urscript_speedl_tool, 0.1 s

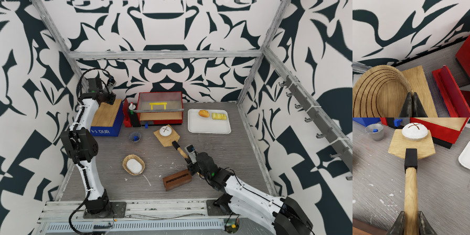R 65 782 343, -51 57 65, 80 2 61, 19. L -412 661 710, 1 65 76, 93 28 -25, 5. Camera 884, 0 78 63, 100 0 0

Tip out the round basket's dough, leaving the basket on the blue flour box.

speedl(in_tool([0.003, -0.005, -0.001, -0.02, -0.01, -0.02]), a=5) # right
rq_move(255) # right
speedl(in_tool([-0.007, 0.003, 0.008, 0.00, 0.00, 0.00]), a=5) # left
rq_move(255) # left
